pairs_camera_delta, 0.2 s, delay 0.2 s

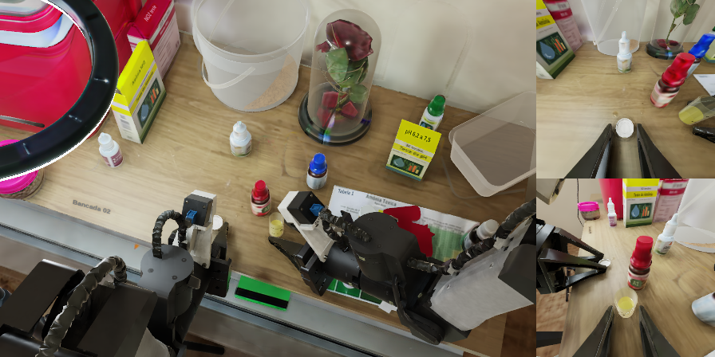R 22 76 822, -75 -27 60, 57 -73 38, 33. L -79 69 826, 25 -59 77, 96 24 -12, 33. Camera 777, 0 -46 -89

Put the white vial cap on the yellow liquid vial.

R: position x=+0 y=+0 z=+0 grip=-10 | L: position x=+0 y=+0 z=+0 rotation rx=+0.0 ry=+0.0 rz=-0.1 grip=-10
